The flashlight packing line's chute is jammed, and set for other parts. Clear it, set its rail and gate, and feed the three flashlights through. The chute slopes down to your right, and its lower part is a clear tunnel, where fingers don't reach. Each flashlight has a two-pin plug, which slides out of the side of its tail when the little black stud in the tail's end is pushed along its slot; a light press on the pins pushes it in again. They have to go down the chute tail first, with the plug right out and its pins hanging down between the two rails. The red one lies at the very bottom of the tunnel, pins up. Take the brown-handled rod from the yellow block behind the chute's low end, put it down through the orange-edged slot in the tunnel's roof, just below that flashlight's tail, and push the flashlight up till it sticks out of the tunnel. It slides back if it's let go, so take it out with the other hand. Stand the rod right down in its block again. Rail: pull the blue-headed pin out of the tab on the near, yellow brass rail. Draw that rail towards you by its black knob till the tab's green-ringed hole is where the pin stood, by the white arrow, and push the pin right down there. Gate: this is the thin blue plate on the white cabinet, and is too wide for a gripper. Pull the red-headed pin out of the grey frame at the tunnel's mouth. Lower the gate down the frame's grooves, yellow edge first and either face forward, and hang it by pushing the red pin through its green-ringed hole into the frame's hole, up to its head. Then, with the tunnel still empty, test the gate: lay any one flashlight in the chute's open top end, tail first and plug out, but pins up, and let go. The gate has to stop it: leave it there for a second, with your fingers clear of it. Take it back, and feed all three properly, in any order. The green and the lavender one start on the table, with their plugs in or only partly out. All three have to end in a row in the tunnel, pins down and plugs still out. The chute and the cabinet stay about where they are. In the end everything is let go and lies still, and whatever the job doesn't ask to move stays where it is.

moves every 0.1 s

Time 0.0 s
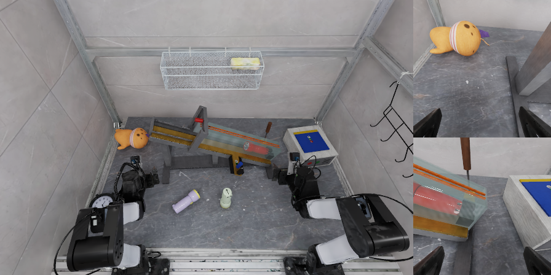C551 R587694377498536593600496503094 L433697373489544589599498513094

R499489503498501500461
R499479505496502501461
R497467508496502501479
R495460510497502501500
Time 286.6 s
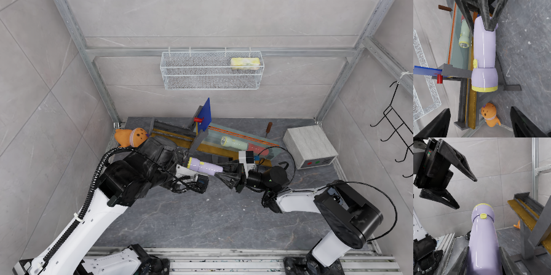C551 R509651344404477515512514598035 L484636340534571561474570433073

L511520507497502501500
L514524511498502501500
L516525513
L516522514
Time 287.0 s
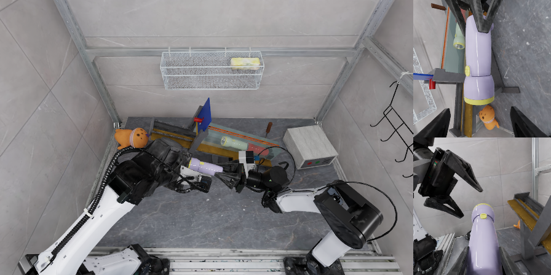C551 R509651344404477515512514598035 L486642342533573560473568432073

L514518513
L512515512
L510511509
L508510508
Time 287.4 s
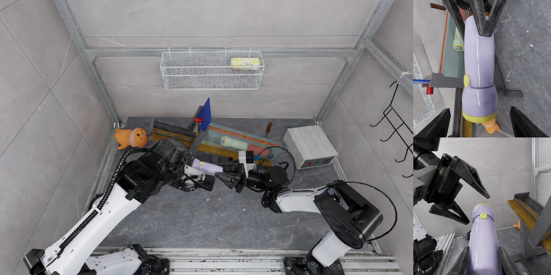C551 R509651344404477515512514598035 L488645345533572561473569433073

L508512507
L508514507
L508516507
L508516507
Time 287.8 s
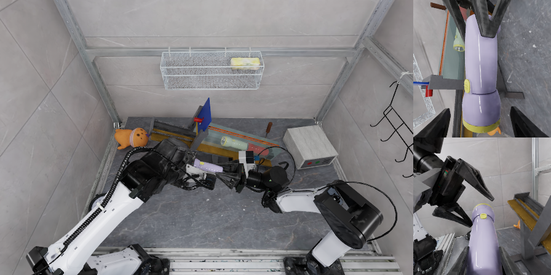C551 R509651344404477515512514598035 L489647346533572561473569433073

L507513505
L506510504
L505508503
L505509502
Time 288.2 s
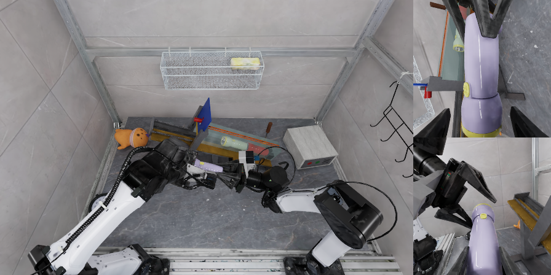C551 R509651344404477515512514598035 L490647347533572561474569433073

L505509501
L505509501498502500500
L505510501498502501500
L505510501498502501500
L505510501498502501500
L505509501498502501500
L504509500498502500500
L504508500
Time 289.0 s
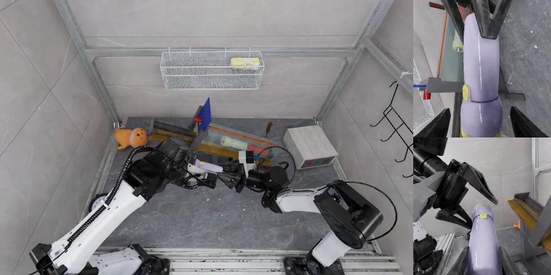C551 R509651344404477515512514598035 L490648348533572561473569433073

L503507499
L503505500
L503505500
L502505500
L503505500
L502505500
L502505500
L502505500
L502505500
L502505500
L502505500
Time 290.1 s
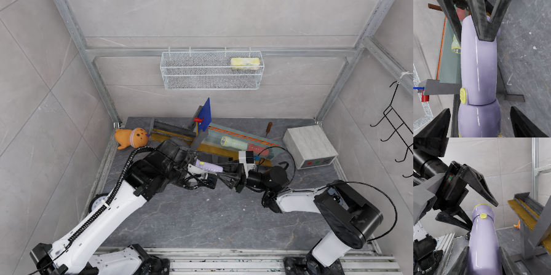C551 R509651344404477515512514598035 L491649347534573560473569432073

L502503500
L501502500
hold
hold
L501501500500500501460
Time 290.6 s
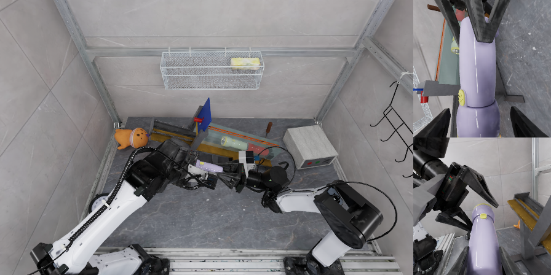C551 R509651344404477515512514598035 L491649347535573560473568432063

L500501500500500501460
R500500501500500500515 L500501500499500501460
R500500501500500500515 L500502500499500501460
R500500501500500500514 L500502500499500501460
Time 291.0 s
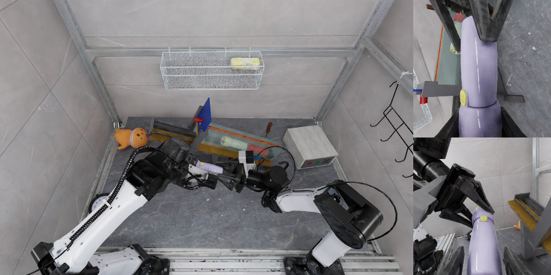C551 R509650344404477515512514598048 L491650348534573559472568432044

L500500499500500500460
R501502500
R501503500
R512506497 L500498499
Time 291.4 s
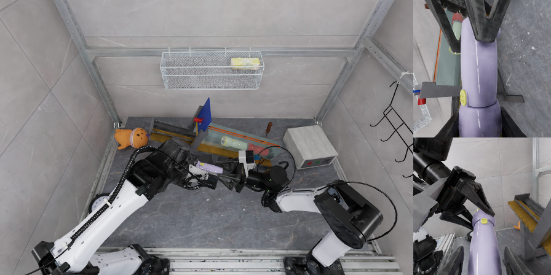C551 R509650344404477515512513598048 L491650348534573559472568432044

R521509494 L500497499
R527511491 L500497499
R527509489 L500497500
R522504488 L500497500
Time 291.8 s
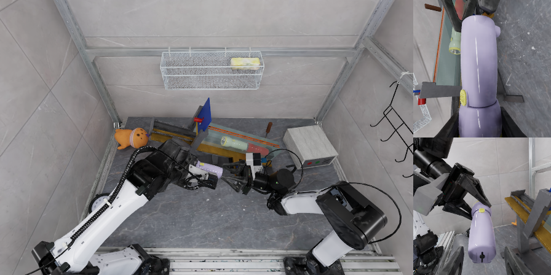C551 R516653344404477516513514598048 L491650348534573559472568432044

R515503489 L500498500
R509503491521503497460 L500497499
R506503493542509494460 L500497499
R504503494560514491470 L500498499
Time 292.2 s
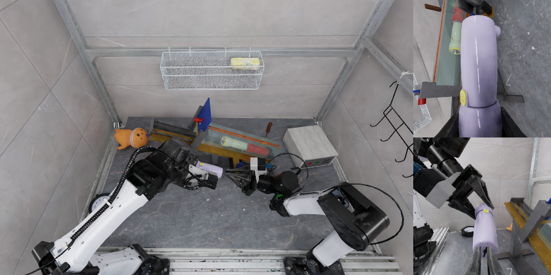C551 R518652342404475514517491598005 L491650348534573559472568432044

R504505496568518489490 L500497500
R504507497572520488500 L500497500
R503508497574520488500 L500497500
R503508497575521487500 L500498499
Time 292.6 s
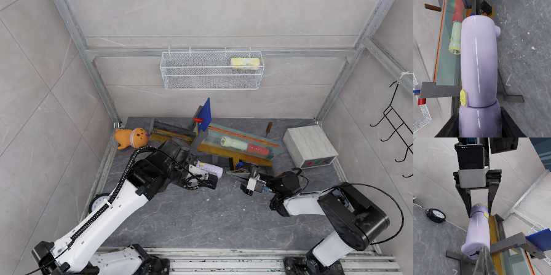C551 R518651342404474514528429564000 L491650348534573559472568432044

R503509498575521487500 L500497499
R506507500554516489500 L500497500
R508505501533511491500 L499497500
R509504502516506493500 L499497500
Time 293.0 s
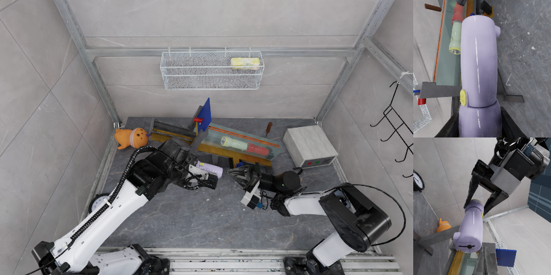C551 R519650342405474514528405514000 L491650348534573559472568432044

R508505501506504494500 L500497500
R505509500501502495500 L500498499
R503511500498501496500 L500497499
R501508501496500497500 L500498499
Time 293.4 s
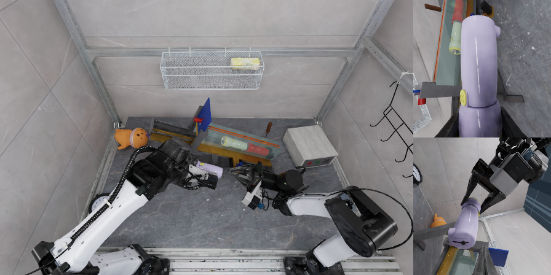C551 R520649342404474514527404507000 L491650348534573559472568432044

R501505502496500498500 L499497500
R500503503496500499500 L499497500
R501502502496500499500 L500498500
R501502502496500499500 L500497499
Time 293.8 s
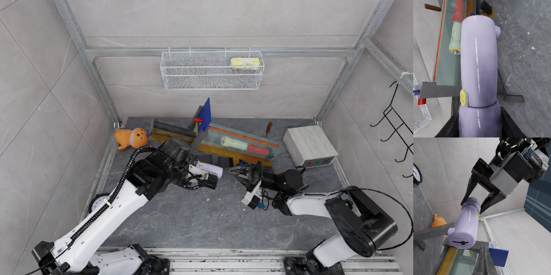C551 R520649342404474514527404507000 L491650348534573559472568432044

R501504502496500499500 L500497499
R501504502496500499500 L500498500
R501504502496500499500 L499498500
R501504502496500499500 L499497500
R501504502496500499500 L500497499
R501504502497500499500 L500497499
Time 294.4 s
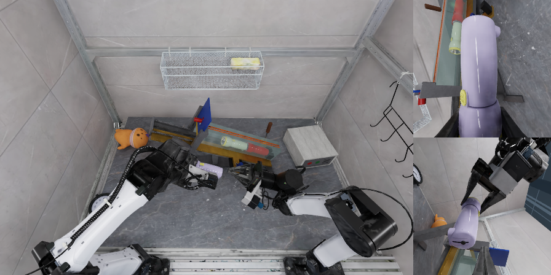C551 R520649342404475514527404509000 L491650348534573559472568432044

R501503501497500499500 L500497499
R500503501 L499498500
R500503500 L499498500
R500502500 L500498500
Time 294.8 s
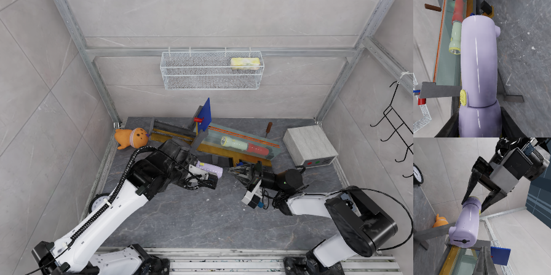C551 R520649343404475515526404510000 L491650348534573559472568432044

L500498499
L500498499
L499498500
L499497500
L499498500
L500498499
L500498499
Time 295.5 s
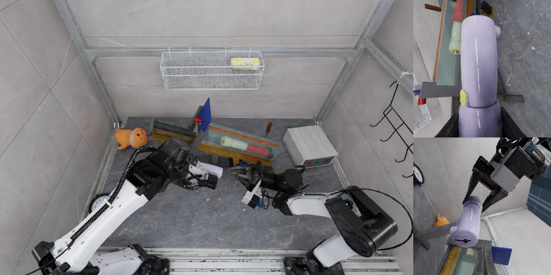C551 R520650343404476515526404511000 L491650348534573559472568432044

L500498500
L499497500
R498502499 L499497500
R496503499 L500498499
R495504499499500500500 L500498499
R493505499 L500497500
R491507500498501501500 L499498500
R490508501 L499498500
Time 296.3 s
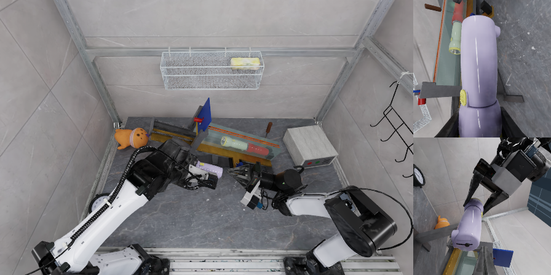C551 R519650342404476514526404512000 L491650348534573559472568432044

R493507503 L500498499
R496504503 L500498499
R498501502 L500498500
R498501502 L499498500
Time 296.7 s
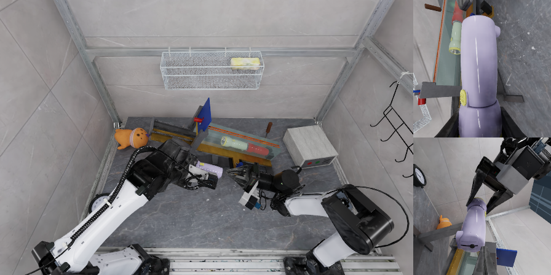C551 R518651342404476515526404513000 L491650348534573559472568432044

R498501502 L499498500
R498501501 L500497499
R498501501 L500497499
R498502501 L500497500
R498501501 L499498500
R498501501 L499498500
R498502501 L500498500
R498502501 L500498499
R498501501 L500497499
R498502502 L500497500
R498502502 L499497500
R496502502 L499498500
R494502502 L500497500
R492502502 L500498499
R491502503 L500498499
R490501505501503501500 L500498500
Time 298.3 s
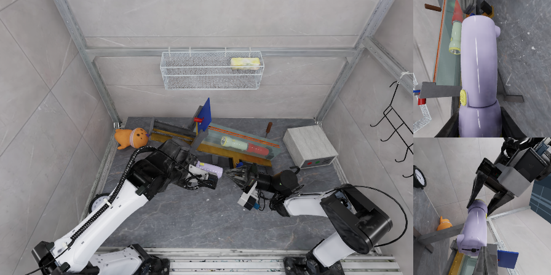C551 R517652342404476515526404514000 L491650348534573559472568432044

R490501505501504501500 L499498500
R492501505501503501500 L499498500
R494502505 L500498499
R494502504501502500515 L501498499
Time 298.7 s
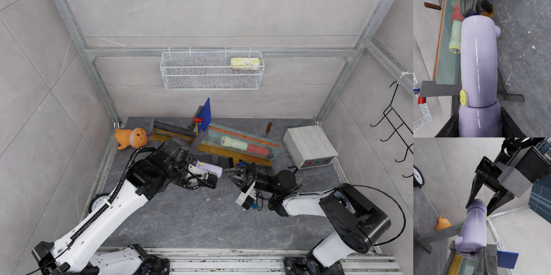C551 R516651343404475516527405513001 L491650348533573559472568432044

R493502504501502500515 L501498499
R492501504501502500526 L501498499
R491502503500502500515 L501497500
R490503503500501500523 L502497500
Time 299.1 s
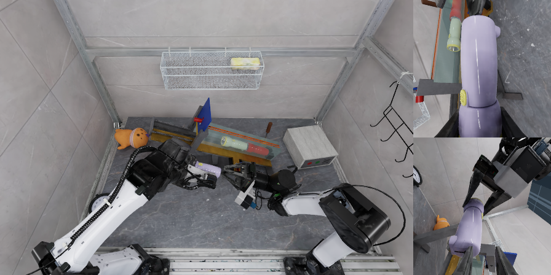C551 R515650343405475517528405512031 L489651348531574559472567431044

R490504503500501500516 L504496500
R491505502500501499523 L505494500501502497490
R491506502499501499515 L507493500501502496490
R492507502499501499523 L509492501502502495490
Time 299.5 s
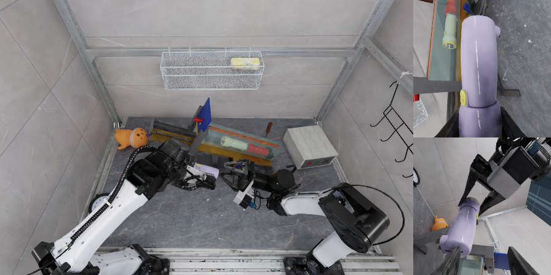C551 R514649343405474517528405511060 L488652347529576559470565430044

R493507502499500499516 L510491501502502494490
R493508502499500499509 L511491501502502494490
R493508502 L511491502502502494490
R493508501 L511491502502502494490
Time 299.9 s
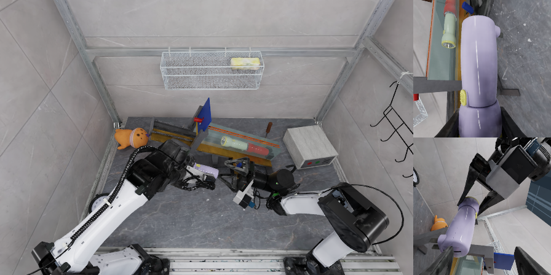C551 R514649343405473517529405511072 L488652347528576559470565430044

R494508501 L511491501502503494490
R496508501 L511490501502503494490
R498509500 L511490501502503494490
R500509500 L511491501502503494490
R503510500 L511491501502503494490
R504510499 L511491501502503494490
R505511498 L511491502502502494490
R508512497498500497500 L510491502502502494490
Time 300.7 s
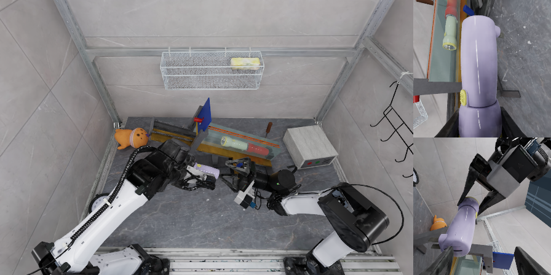C551 R515650343405473517529405510072 L488652347530576558470565430044

R510513497497500496500 L508491502502501495490
R510512496497499495500 L507492502502501496490
R510509496499499496500 L504493502502500497490
R509507496499499496500 L503495501
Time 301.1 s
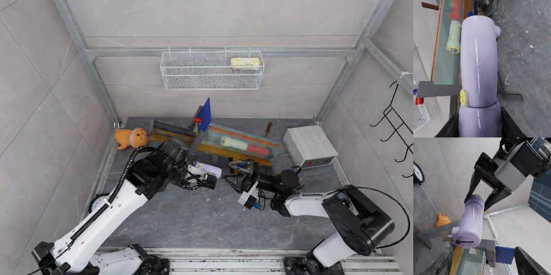C551 R518651343404477518526404512072 L490651348533574558471567431044

R509508495499499496500 L502495501
R508508495499499496500 L501496501
R505507496 L500496501
R502507497 L500496501
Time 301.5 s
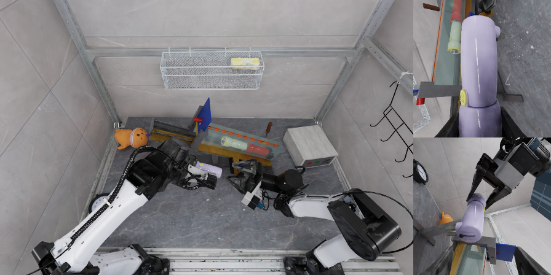C551 R521652343404479518524404514072 L490651348534574558471567432044

R500507497 L500496501
R500506497 L500496501
R501505497 L500496501
R501505497 L500496501
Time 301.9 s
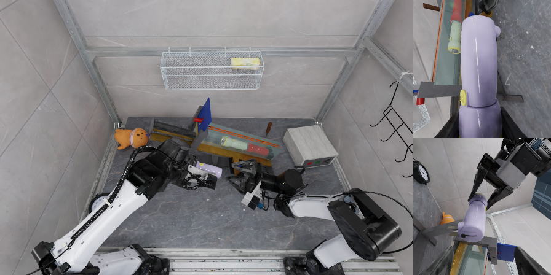C551 R521652343404479517523404514072 L490651348534574558472567431044

R501505497 L500496501
R501504497 L500497501
R501504497 L500497501
R501504497 L500497501
R501504498 L500497500
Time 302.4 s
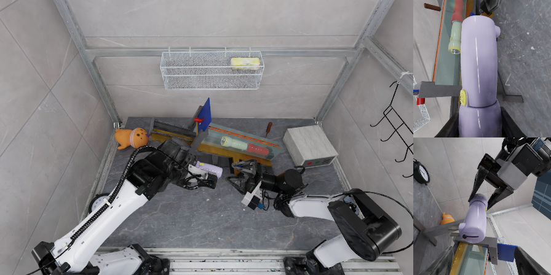C551 R521652343404480517523404514072 L491651348534574558472567431044

R501505498 L499497501
R500504498 L499497501
R500503498 L499497501
R500503498 L499497501
R500503498 L498497501
R500503499 L498498501
R500503499 L499497501
R500502499 L499498501
R500502499 L498497501
R500502499 L498498501
R500502499 L499497501
R500502499 L498498501
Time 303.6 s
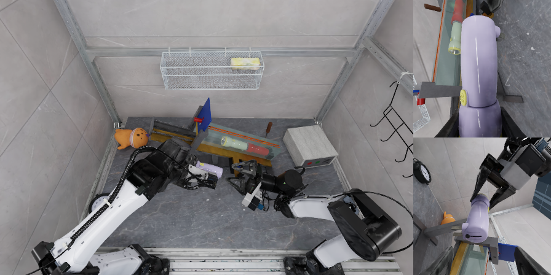C551 R521653342404480517522404514072 L491651348534574558472567431044

L498497501
L499497501
L498498501
L498498501
R496501499502500503460 L498498501
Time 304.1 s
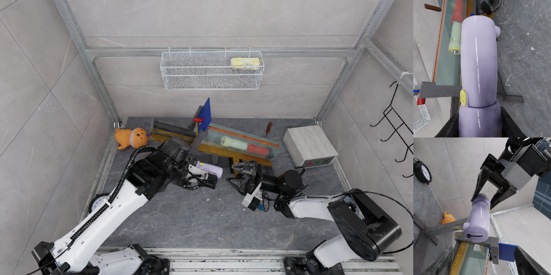C551 R521653342404480517522403513063 L491651348534574558472567431044

R493502499503500504460 L499498501
R492503501504500505478 L499498501
R495501501502500504466 L498498501
R498496502502501504466 L499498501
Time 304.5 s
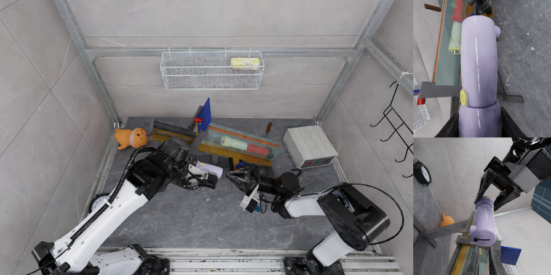C551 R519655342404478515524404511006 L491651348534574558472567431044

R499493502501501503487 L499498501
R499496503 L499498501
R499498504 L499498501
R499498504 L499498501
R496497504 L499498501
R493497504 L499498500
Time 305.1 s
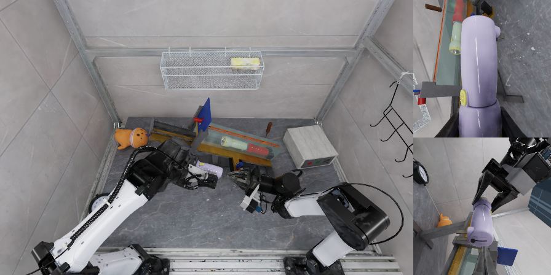C551 R519655341404477515525404509000 L491650348534573559473568432044

R491496505
R489496506
R491496508499502501500
R494498508498503501500
